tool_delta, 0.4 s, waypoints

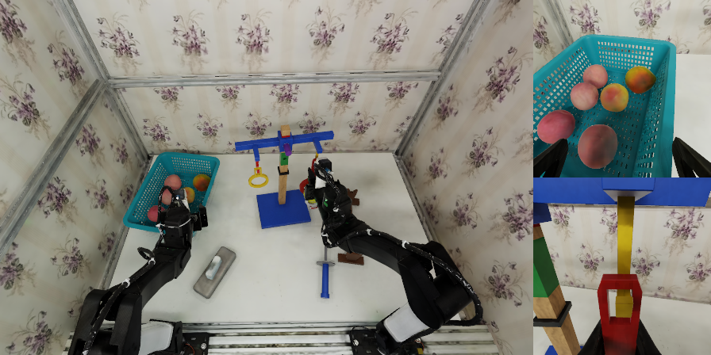R 145 675 566, -16 6 99, 99 -2 16, 24. L -283 779 492, -19 40 90, 98 6 18, 94. Camera 923, -1 78 63, 100 1 0

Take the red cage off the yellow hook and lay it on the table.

R510501500499504502489 L500500500
